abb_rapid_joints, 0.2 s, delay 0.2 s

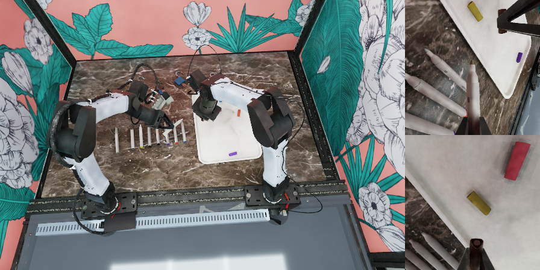R joints 36 111 83 -52 -2 69, 326 -67 62, 13 13 -98, -55 -82 -18, 11. L joints -23 103 63 -37 48 6, 285 71 72, -12 -74 -66, -46 -55 69, 11. Camera -193 -45 888, 47 -1 -88, -6 -100 -2
T_ROB_R: MoveAbsJ [36.4,111.0,83.1,-51.9,-1.6,69.4], vmax, fine, tool0;
T_ROB_R: g_MoveTo 10.6;
T_ROB_L: MoveAbsJ [-23.2,103.4,62.5,-36.8,47.5,6.2], vmax, fine, tool0;
T_ROB_L: g_MoveTo 11.0;

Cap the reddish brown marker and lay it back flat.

T_ROB_R: MoveAbsJ [37.4,102.3,71.8,-28.2,-2.7,79.5], vmax, fine, tool0;
T_ROB_R: g_MoveTo 0.0;
T_ROB_L: MoveAbsJ [-23.7,102.6,63.7,-36.3,50.7,8.3], vmax, fine, tool0;
T_ROB_L: g_MoveTo 0.0;
